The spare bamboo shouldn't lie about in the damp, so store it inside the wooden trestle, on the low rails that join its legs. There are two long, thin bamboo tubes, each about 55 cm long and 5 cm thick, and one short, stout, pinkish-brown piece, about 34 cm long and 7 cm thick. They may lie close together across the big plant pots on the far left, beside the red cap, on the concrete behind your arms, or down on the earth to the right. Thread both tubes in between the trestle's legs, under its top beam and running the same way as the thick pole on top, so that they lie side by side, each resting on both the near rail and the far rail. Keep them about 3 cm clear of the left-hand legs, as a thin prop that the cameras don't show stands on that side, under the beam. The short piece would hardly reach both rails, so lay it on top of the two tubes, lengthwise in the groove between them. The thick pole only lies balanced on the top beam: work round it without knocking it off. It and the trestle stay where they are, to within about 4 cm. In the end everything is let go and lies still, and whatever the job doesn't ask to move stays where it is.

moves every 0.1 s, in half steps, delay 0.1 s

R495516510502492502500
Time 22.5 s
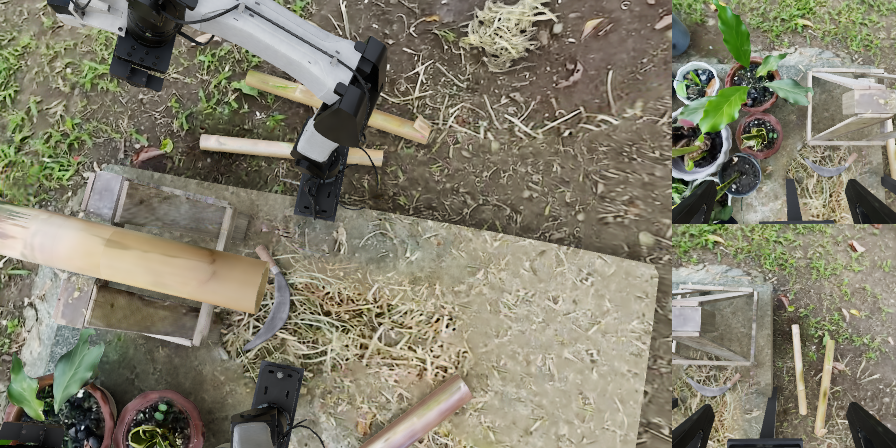C581 R428672334455589509518499598095 L398672192454588510520499598095

R491532519502482506500
R500552532502482504500
R503556536504482506500
R502538528504484506500
R502538528504486506500
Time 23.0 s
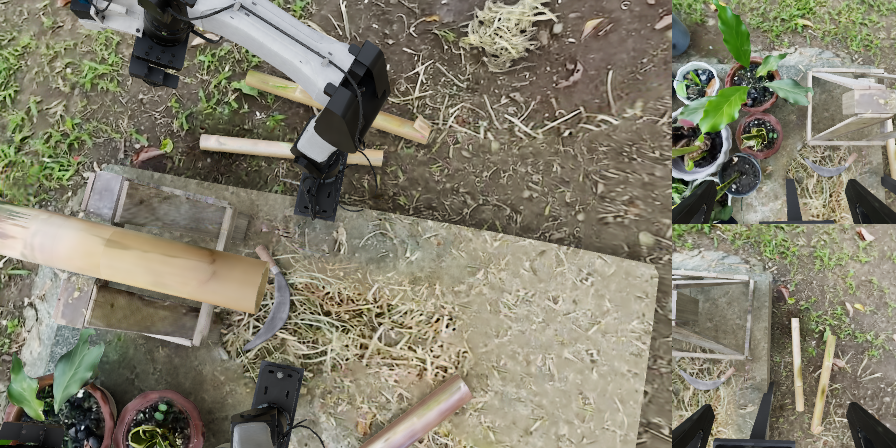C581 R430683339459591505515501599095 L398672192454588510520499598095

R504542532504486506500
R513558537504488504500
R517560537504488502500
R515558535504488504500
R515556535504490504500
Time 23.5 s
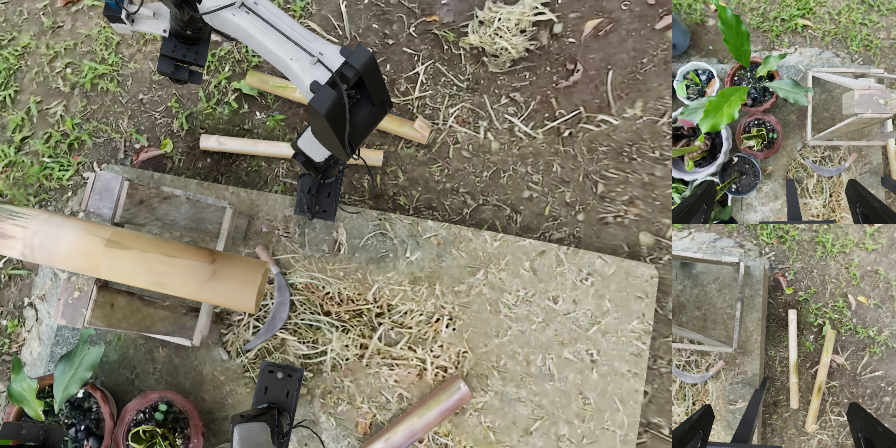C581 R435697346462593503512501599095 L398672192454588510520499598095

R506536525504490506500
R508536525504490504500
R512544529504490504500
R522562534502492500500
R514548523500492500500
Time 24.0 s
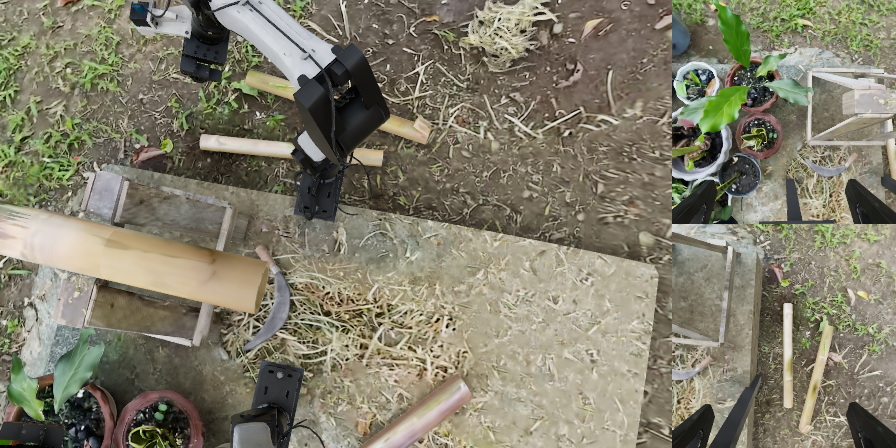C581 R441708351464593503510501599095 L398672192454588510520499598095

R512548525502492500495
R516552527502492500495
R528568532500494498500
R518552523500492500500
R518550523502492500495
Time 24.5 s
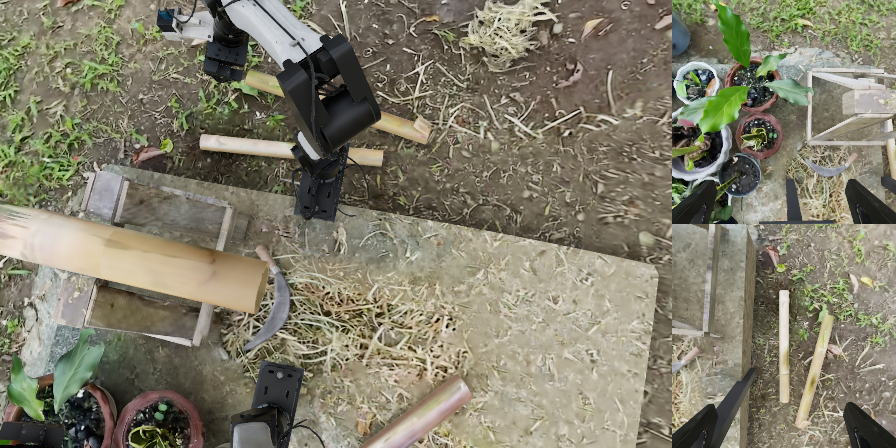C581 R446719356468595502510501599090 L398672192454588510520499598095

R522552526504492500495
R532566528502492498500
R524554522500492498500
R524552522502492498494
R528554524502492498494
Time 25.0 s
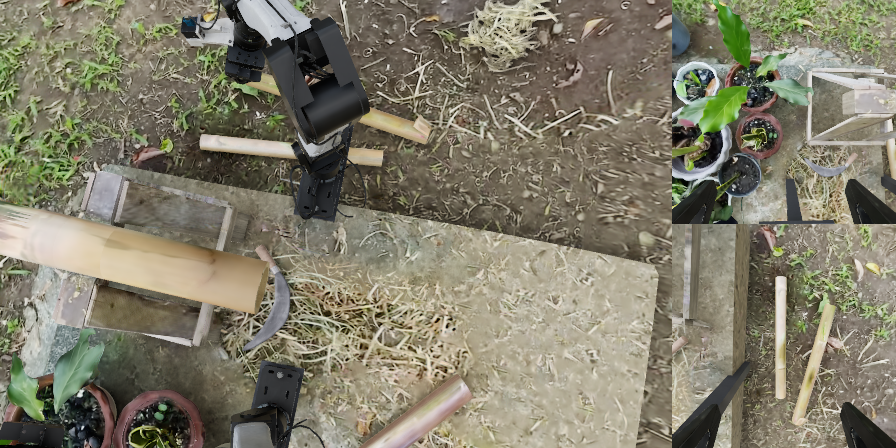C581 R453731360471596501509502600086 L398672192454588510520499598095

R538568525502494496500
R531554518500494496500
R531554518502492496495
R535556521504492496495
R547572519502494494500
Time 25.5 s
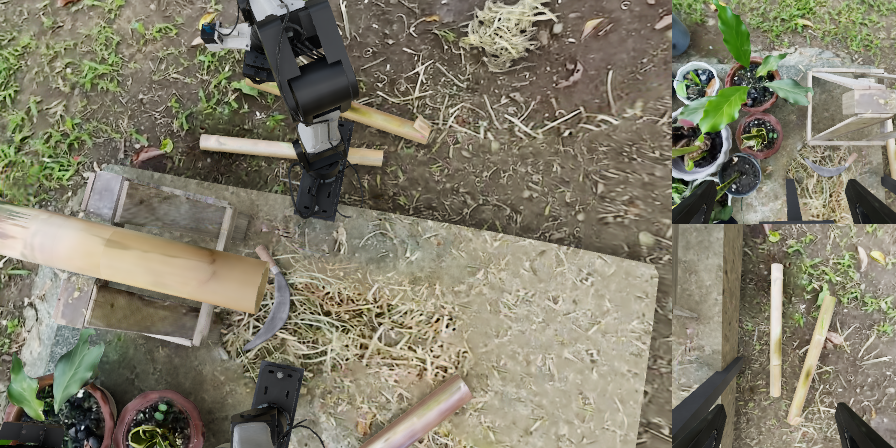C581 R460743364473596501508501600077 L398672192454588510520499598095

R537556513500494494500
R535554515502494494494
R539556517504492494494
R551570514500494494500
R540554507500494494500
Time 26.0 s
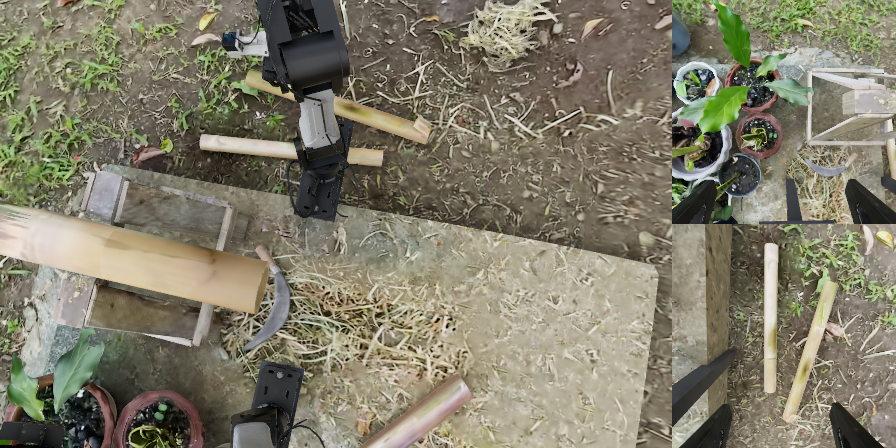C581 R468755367477597500507501600071 L398672192454588510520499598095

R540552507502492494500
R541556509502492496500
R554572504500494494500
R542556499498494494500
R538552497500492494500
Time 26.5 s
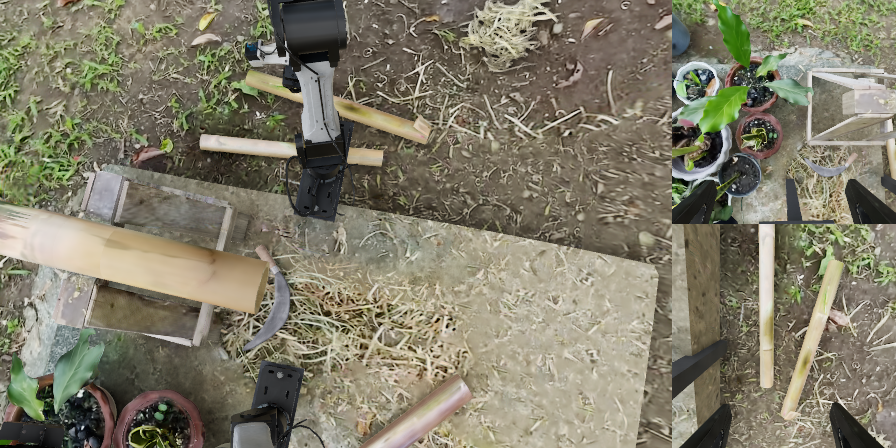C581 R477767368480598500507502600071 L398672192454588510520499598095

R542554503502492494500
R554570496498494494500
R543556491496496496500
R541554491498494496500
R543556493500492494500
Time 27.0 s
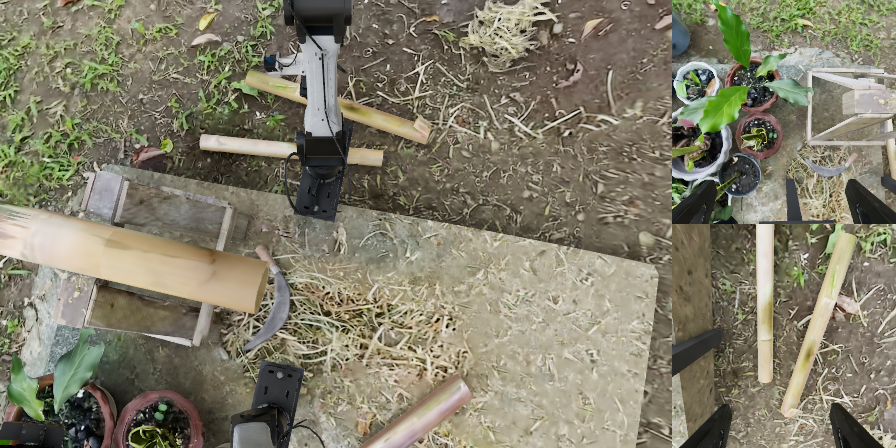C581 R485778368483599500506501600071 L398672192454588510520499598095

R553570486498494494500
R539554485496494496500
R539552487498494496500
R541556491500492494500
R551570486498494494500
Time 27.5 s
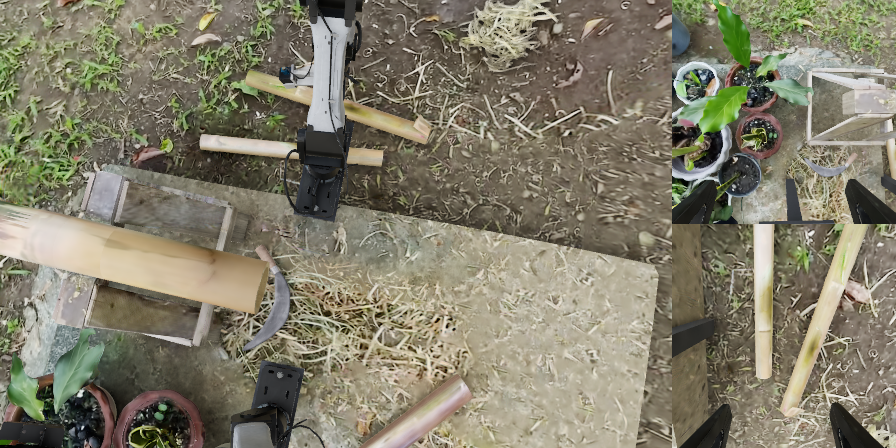C581 R494789367486599499506501600071 L398672192454588510520499598095

R539554487498494496500
R537552489500494496500
R539556489500494496500
R546572479498496496500
R534554478496496496500
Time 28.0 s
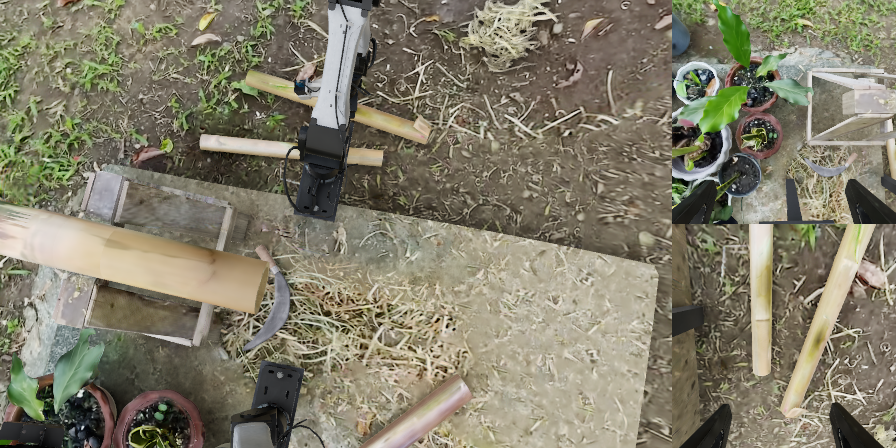C581 R502800365488599500506501600071 L398672192454588510520499598095

R530554478498494496500
R532560480498494496500
R536576473496494498500
R537584461494498498500
R531582460494496498500
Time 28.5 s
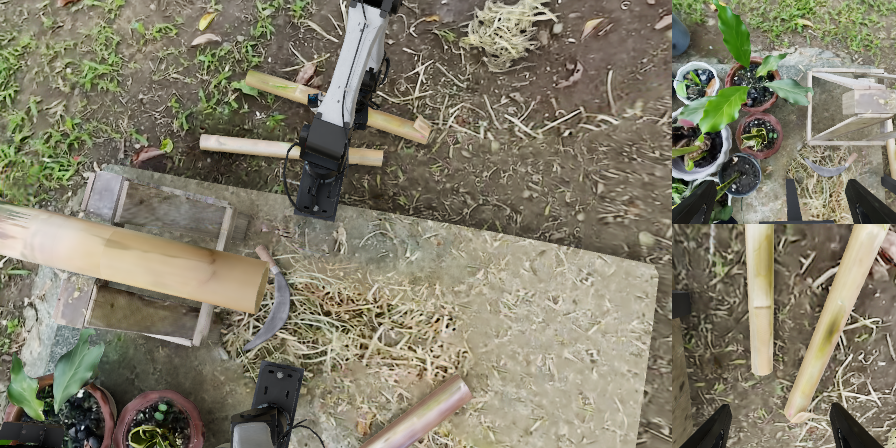C581 R509813362491600500507501600071 L398672192454588510520499598095

R527582464496496500500
R521582463494496502500
R517584461494498502500
R509576463494498502500
R497570460492500505500
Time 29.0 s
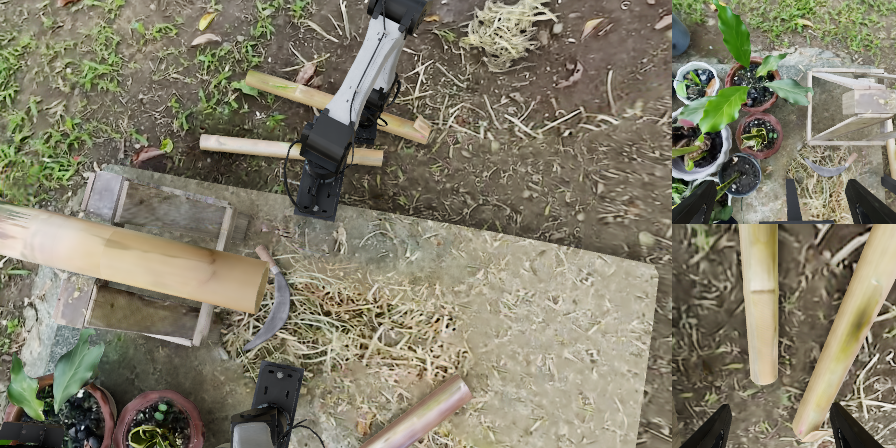C581 R516830358492600500508500600071 L398672192454588510520499598095

R491562461489500507500
R489556465489502507500
R485544465489502507500
R481536462489502507500
R481532464489502507500
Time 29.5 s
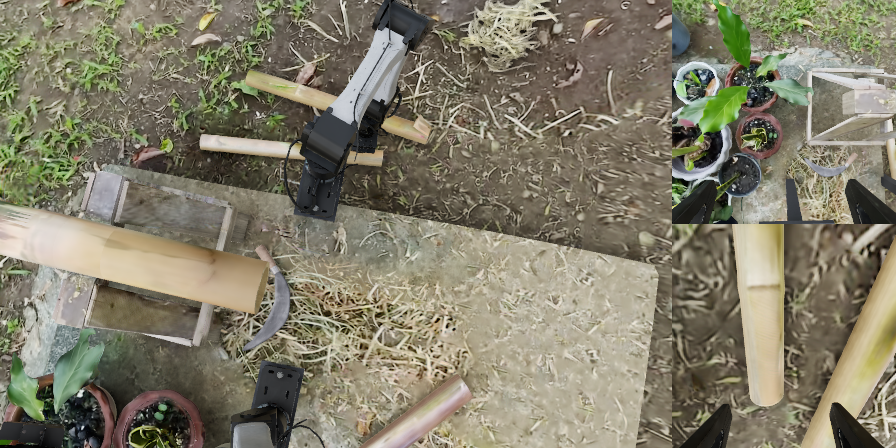C581 R517841356492600500509501600071 L398672192454588510520499598095

R482528469489502507500
R482526469491502507500
R482524469489502507500
R479524464489502507500
R478524466489502507500
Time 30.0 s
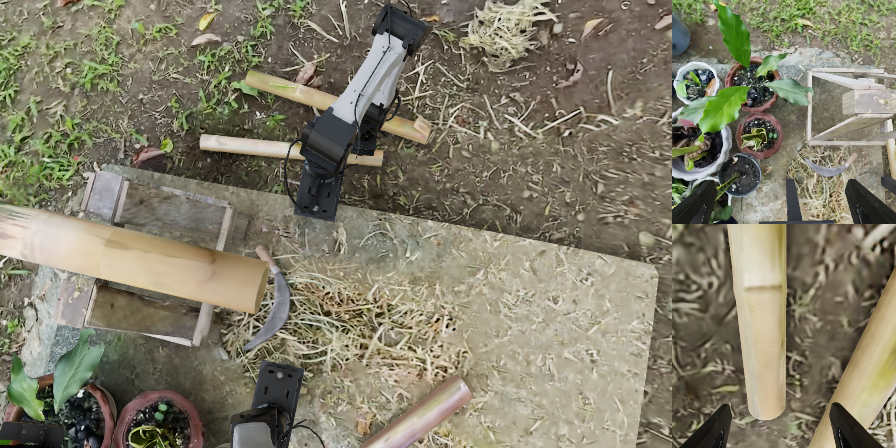C581 R517845356492600500510501600071 L398672192454588510520499598095

R478518466489502507500
R480514466489502507500
R480508468489502507500
R480506468489500507500
R480506466489500507500
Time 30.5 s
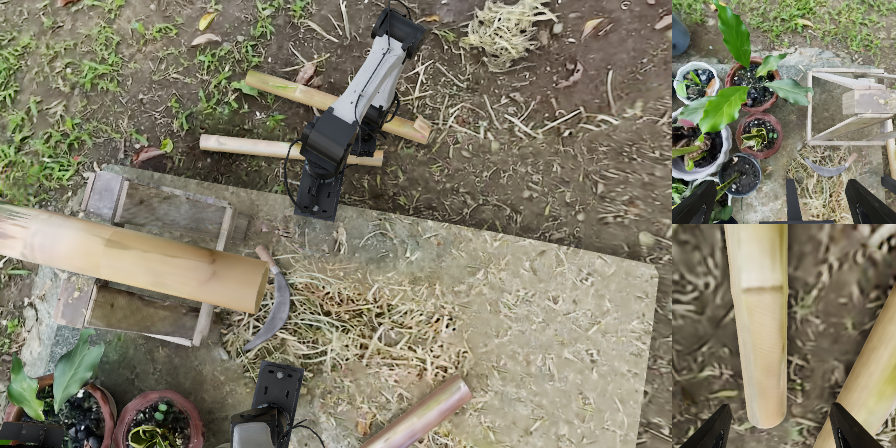C581 R517848356492600500510501600071 L398672192454588510520499598095

R480506466489502507500
R482506471491502507500
R486504479494502506500
R493500489
hold
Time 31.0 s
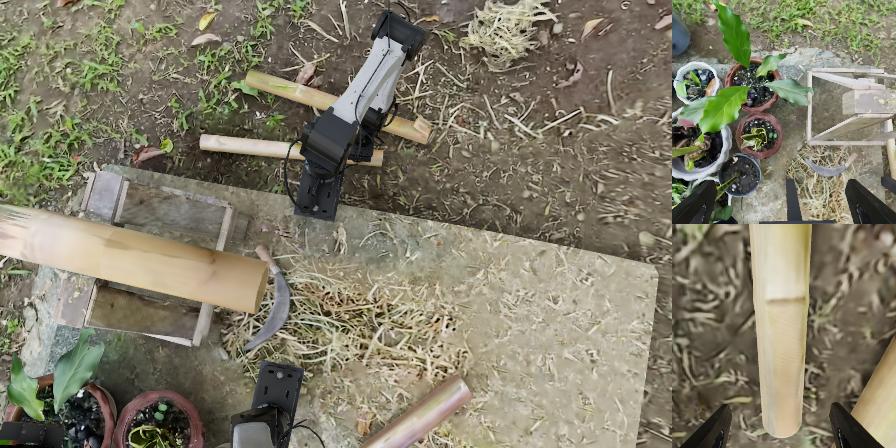C581 R514848351489599495510506599071 L398672192454588510520499598095

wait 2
R500504502
R500510502
R500514502
R500518500
R498518498
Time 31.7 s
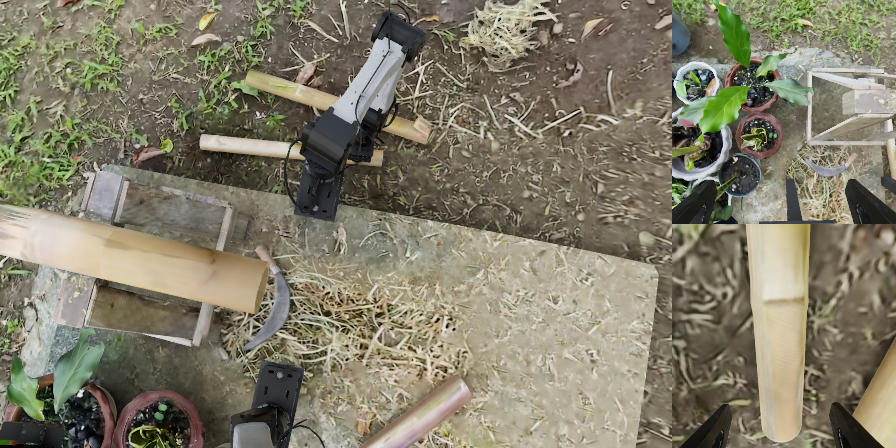C581 R515850352489599496510505599071 L398672192454588510520499598095

R498516498
R500516498
R500516498
R500516498
R500516498
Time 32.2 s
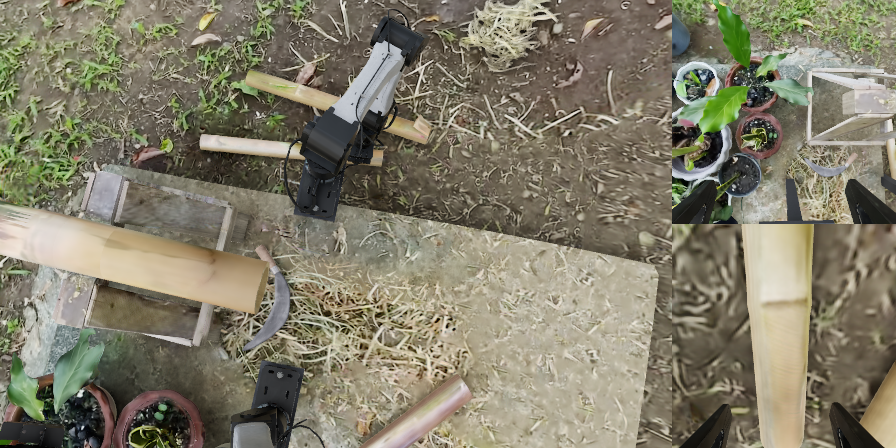C581 R515853352489599496511505599071 L398672192454588510520499598095

R498516498
R500516498
R498516498
R500516498
R500516498
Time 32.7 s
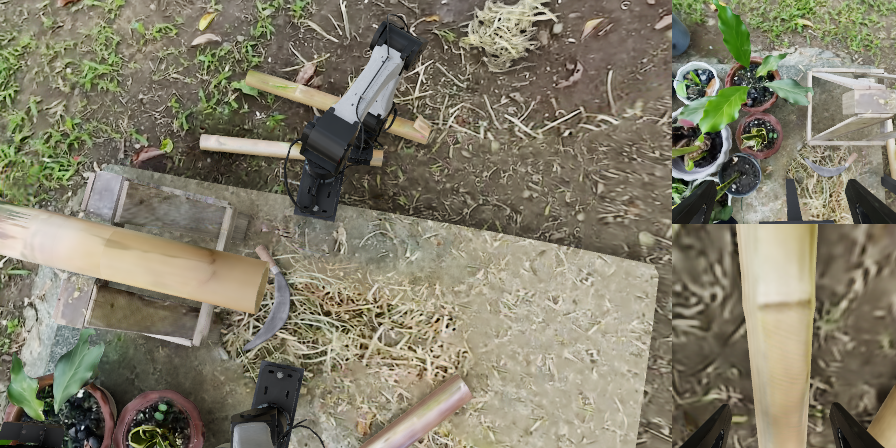C581 R515856351489599496511506599071 L398672192454588510520499598095

R500516498
R500516498
R498516498
R498516498
R498518498
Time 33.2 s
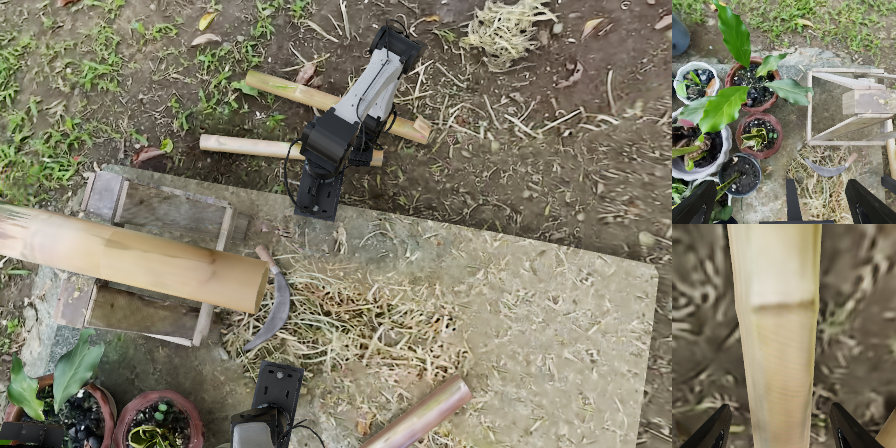C581 R515859351489599496511505599071 L398672192454588510520499598095

R500516498
R500516498
R500516498
R500514498
R498516498
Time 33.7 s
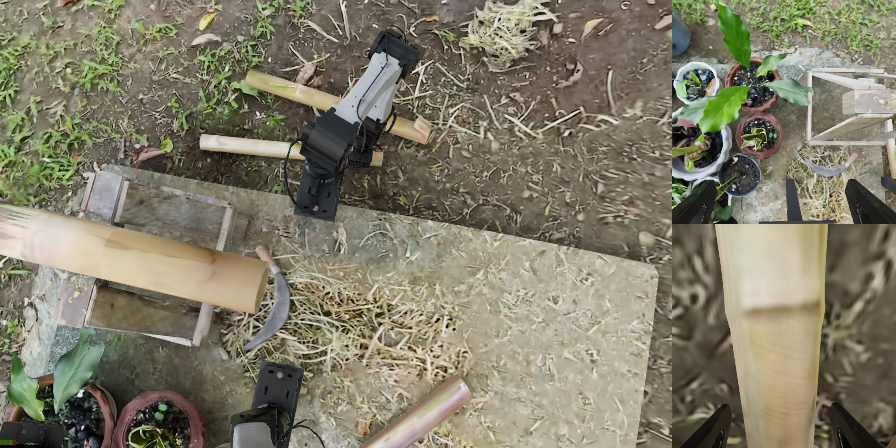C581 R515862351489599496512505599071 L398672192454588510520499598095

R498516496
R498516498
R498510498
R498504498
hold
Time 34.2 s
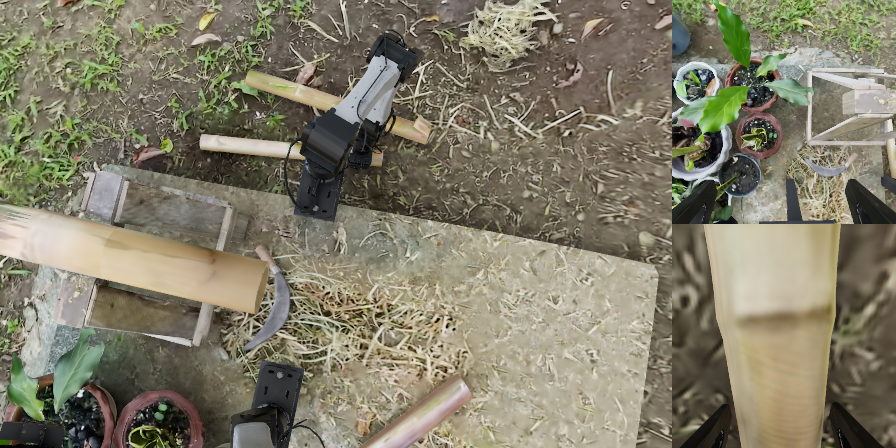C581 R515865351489599496512506599071 L398672192454588510520499598095

hold
R500506500
R500510500
R500508500500496500489
R498504498498496500489
R498502498498496500495
hold
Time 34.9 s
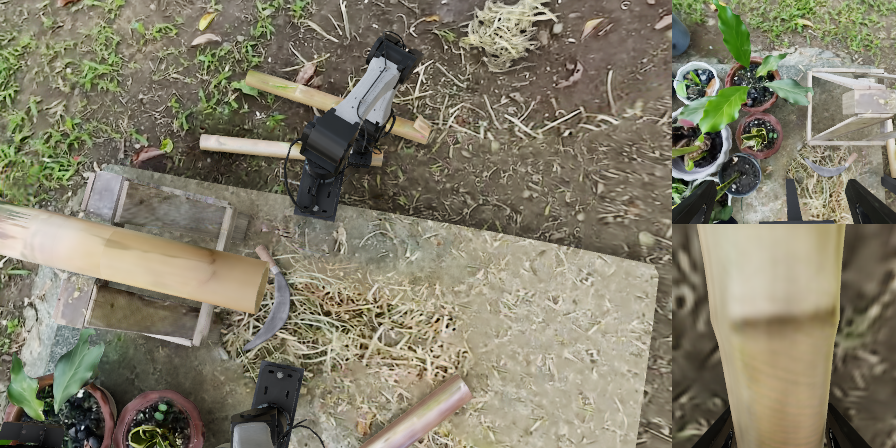C581 R515866351489599495512506599060 L398672192454588510520499598095

hold
hold
R500500498500498500460
R500500498500498500460
R502500500500500498460
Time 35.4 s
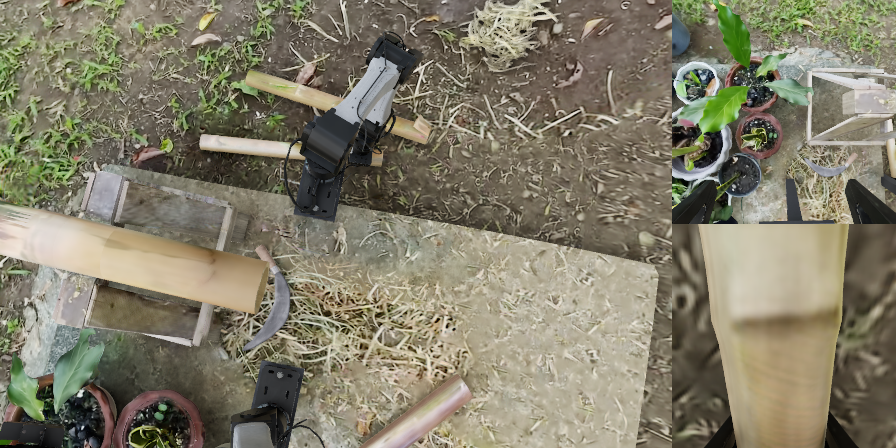C581 R515866351488599495511506599049 L398672192454588510520499598095

R500500500500498498460
R502500500500500498460
R506490506504500498490
R507478513506502496490
R505460514506504496490
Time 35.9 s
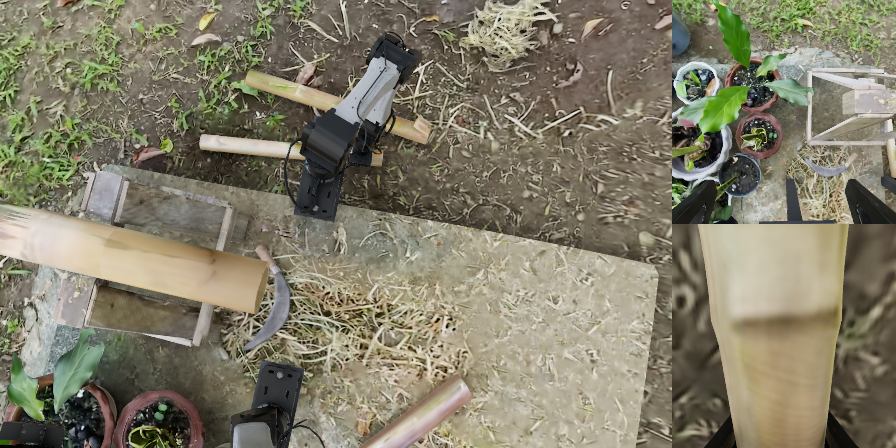C581 R514866350489599496511506599049 L398672192454588510520499598095

R505444518504504498490
R506428529506504498490
R501418538508506501490
R491406539510508503490
R481398535510510507490
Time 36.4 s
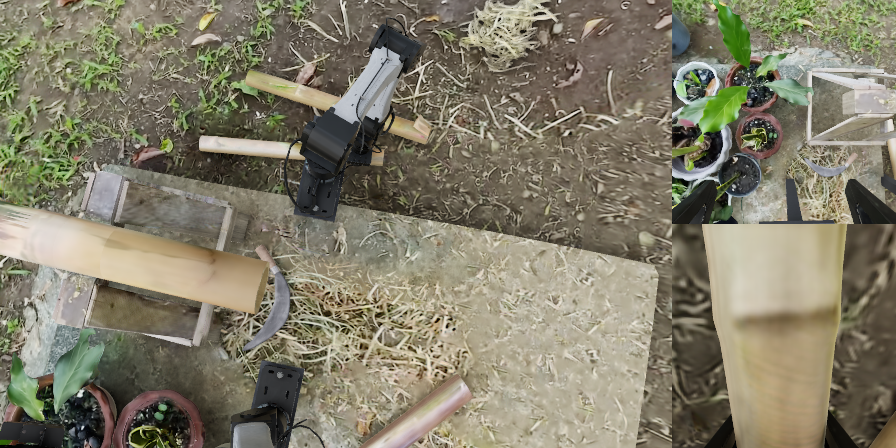C581 R515856349493600495512506599049 L398672192454588510520499598095

R472392528507510509490
R464392525505510510490
R456392523505510510490
R450392520505512512490
R445394512501514512490
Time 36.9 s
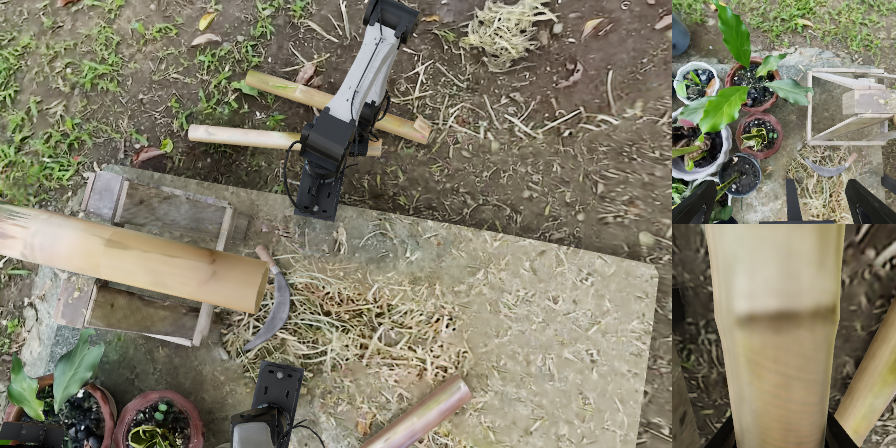C581 R511835350494600494513507599049 L398672192454588510520499598095

R441394508499514514490
R435396509499514514490
R429398505499512514490
R435404509501506514490
R439408514505502516490
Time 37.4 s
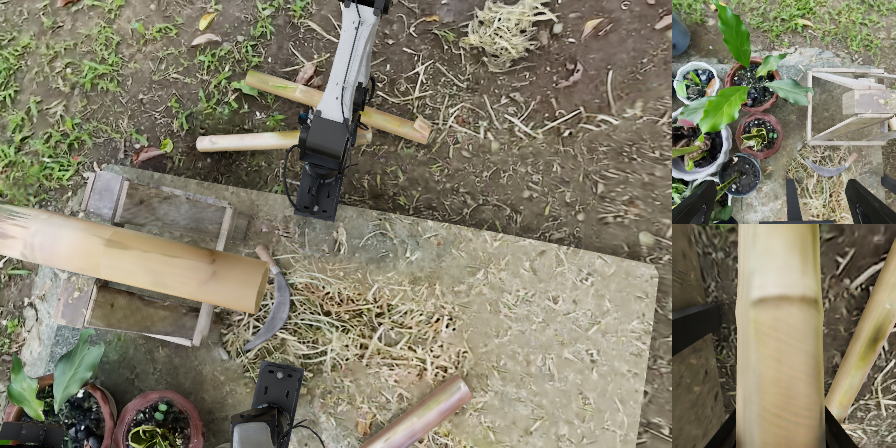C581 R502816350494600493514508599049 L398672192454588510520499598095

R451414516507502519490
R459418517507502521490
R467444512505504518490
R473468508503504516490
R474484504501504514490
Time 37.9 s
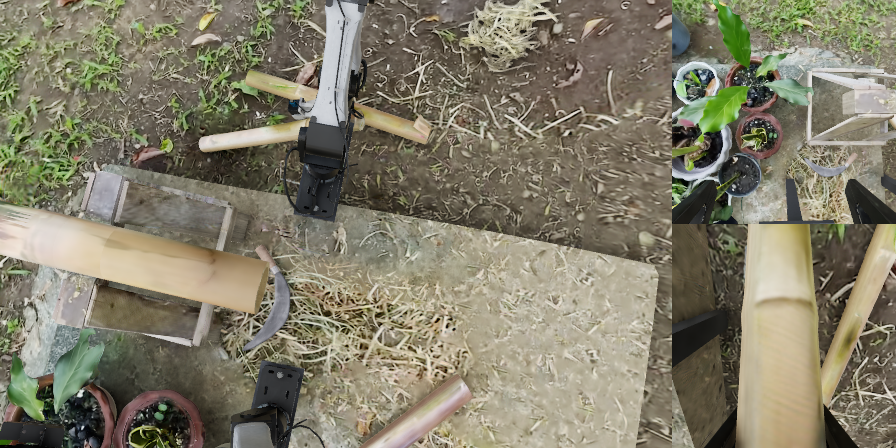C581 R498802353492600496512505599049 L398672192454588510520499598095

R474488502501504516490
R474488504501504514490
R473488508503504514490
R475488508503504514490
R479490510505502512490
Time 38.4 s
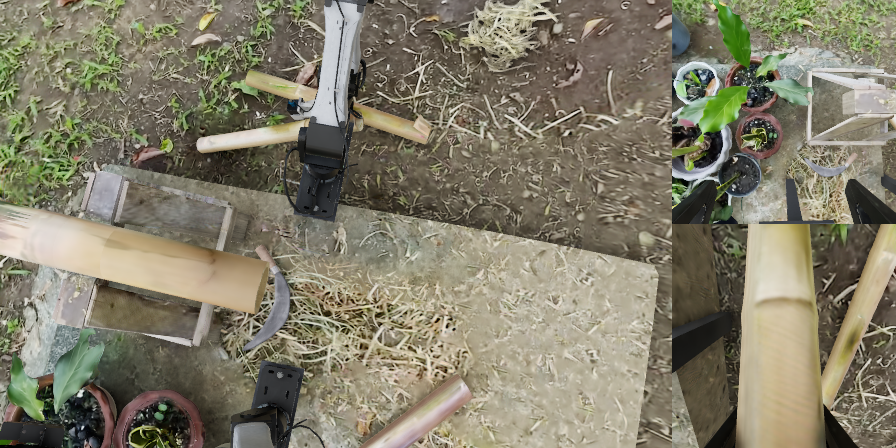C581 R497801352490599494512507599049 L398672192454588510520499598095

R485494509503502510490
R492498505502502506490
R496500504
hold
R502500504
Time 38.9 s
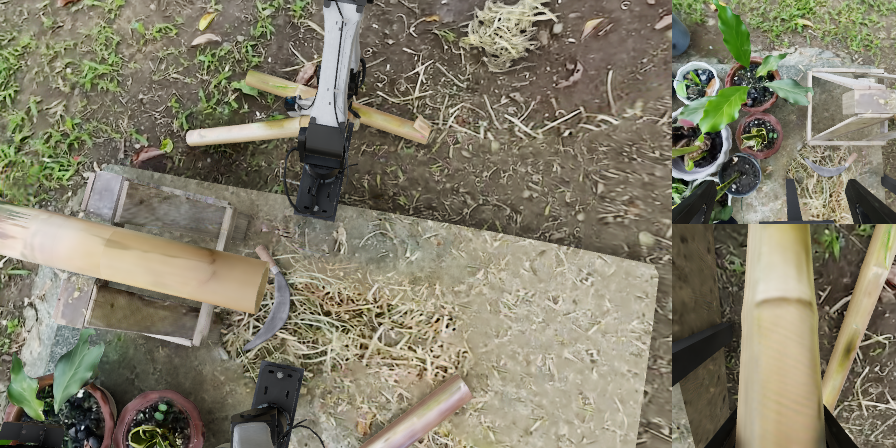C581 R494800352485599496513506599049 L398672192454588510520499598095

R504500504
R504500504
R504500504
R502500504
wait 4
R489492491494502506490
R475482480487504513490
R462468475483504517490
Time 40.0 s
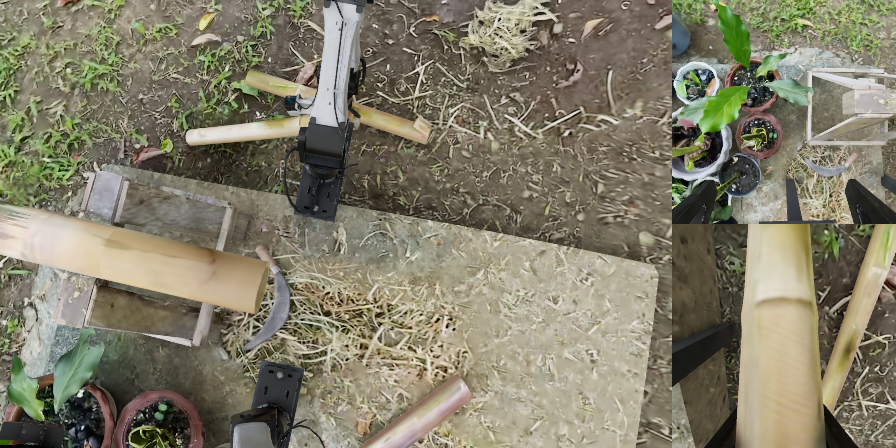C581 R494800353484599495514507599049 L398672192454588510520499598095

R452460474480502523490
R438442473478502526490
R430426473476502530490
R422412476476502530490
R418406476474502532490
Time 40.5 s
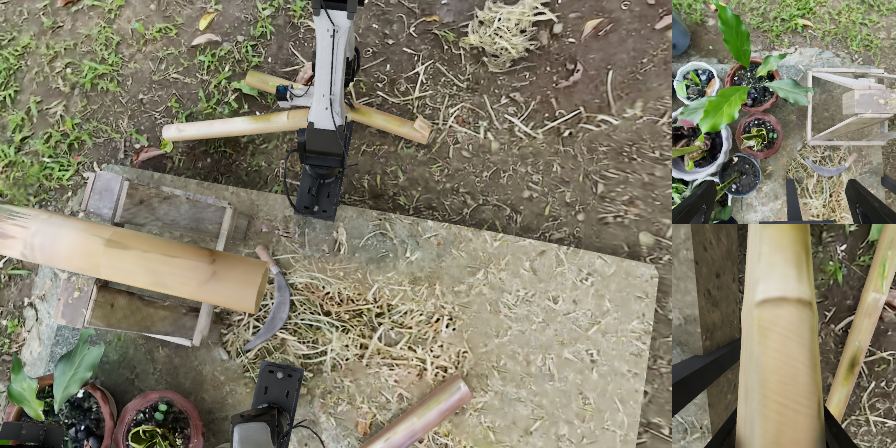C581 R486790353474596489513515598049 L398672192454588510520499598095

R414400470472502532490
R414396468472502530490
R412386465472502530490
R410380465472502528490
R413376461472504528490
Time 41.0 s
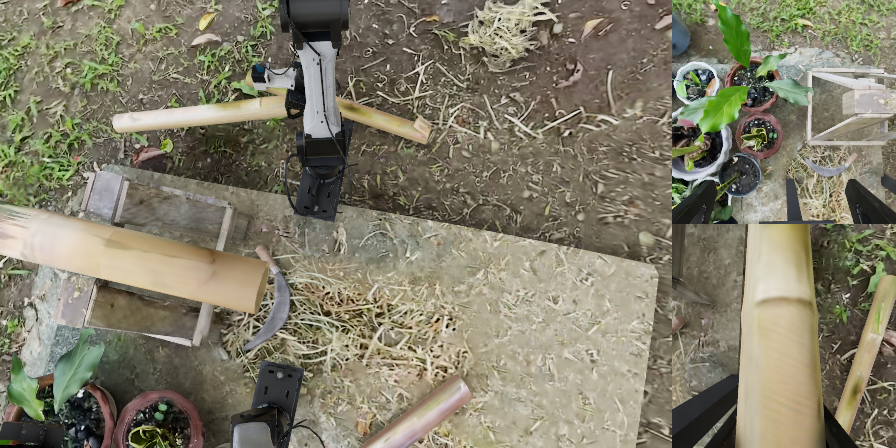C581 R472770352461590481507524597049 L398672192454588510520499598095

R415376460474504526490
R421374454474504524490
R425372452476504524490
R429370451476504524490
R430370449478506524490
